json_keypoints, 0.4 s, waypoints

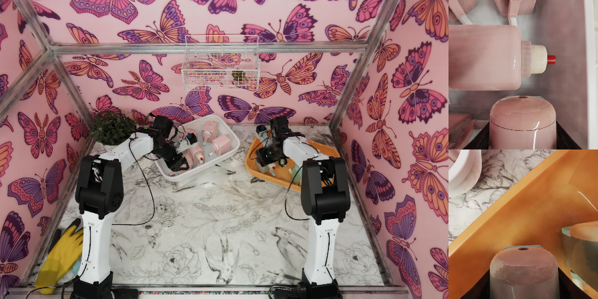R 496 -218 69, 42 21 -88, 43 -90 0, 56. L 479 111 61, 21 -42 -88, -87 -50 3, 56. Camera -132 -60 879, 64 1 -77, 0 -100 -1
{"right": {"points": [445.4, -242.2, 174.9, 479.2, -183.2, 69.0, 512.2, -252.0, 68.6]}, "left": {"points": [453.7, 161.5, 167.0, 446.2, 92.1, 62.2, 512.4, 129.9, 60.1]}}

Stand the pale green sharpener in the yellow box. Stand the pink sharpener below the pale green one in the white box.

{"right": {"points": [442.9, -244.4, 168.1, 485.5, -203.1, 62.2, 501.2, -235.7, 62.0]}, "left": {"points": [451.1, 164.2, 169.9, 463.5, 105.5, 64.4, 493.8, 123.6, 63.8]}}
